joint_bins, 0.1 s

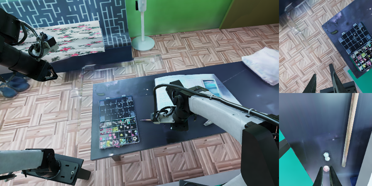R joints 31 101 64 -53 0 -67, 260 -158 41, 0 0 -100, 99 13 0, 9. L joints 11 77 88 -81 11 25, 276 334 265, 38 -11 -92, -27 -96 1, 26. Camera -3 -44 674, 54 10 -84, 18 -98 0

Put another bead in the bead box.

137 133 135 124 128 134 0 128 128 128 128 128 128 74
